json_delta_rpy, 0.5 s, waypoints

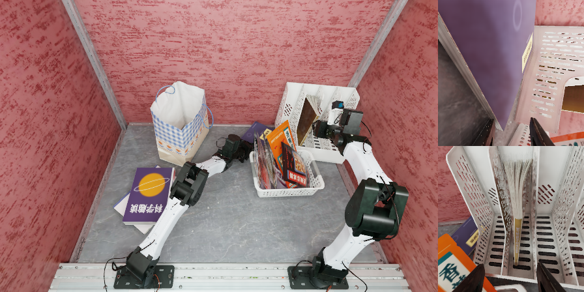R 524 -382 242, 86 3 -52, -3 -99 -12, 55. L 573 -131 25, 54 -77 -34, 22 -26 94, 35. Camera -132 62 885, 64 -1 -77, 0 -100 2

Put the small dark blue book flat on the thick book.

{"right": {"position": {"x": 0.0, "y": 0.0, "z": -0.2}}, "left": {"position": {"x": 14.9, "y": 6.1, "z": 6.1}, "rotation": {"roll": -4.0, "pitch": -3.7, "yaw": 2.5}}}
